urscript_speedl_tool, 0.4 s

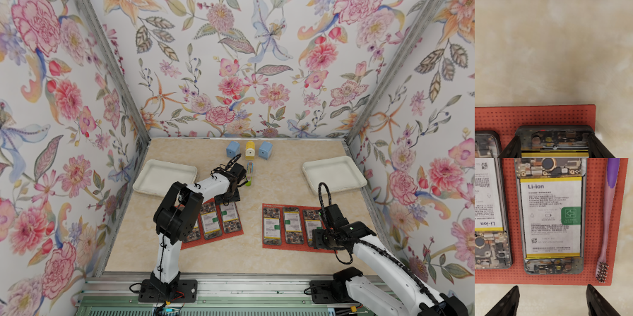R 333 855 275, 1 97 24, 100 0 -5, 57. L -44 893 475, -7 97 23, 97 1 23, 62. Camera 913, 1 78 63, 100 -1 0

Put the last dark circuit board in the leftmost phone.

speedl(in_tool([0.000, 0.000, 0.000, 0.00, 0.00, 0.00]), a=5) # right
rq_move(99) # right
speedl(in_tool([0.081, -0.094, -0.078, 0.09, 0.00, -0.38]), a=5) # left
rq_move(83) # left
